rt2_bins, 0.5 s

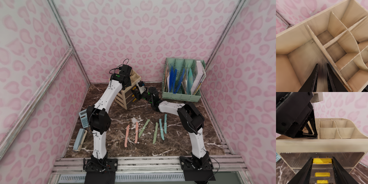R 478 89 208, 67 74 -7, 74 -67 -1, 49. L 504 173 244, 63 12 -77, 20 -98 1, 23. Camera -119 63 884, 64 0 -77, -1 -100 -1

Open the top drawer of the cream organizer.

0 120 119 128 128 128 127 242 128 128 127 127 128 128 194
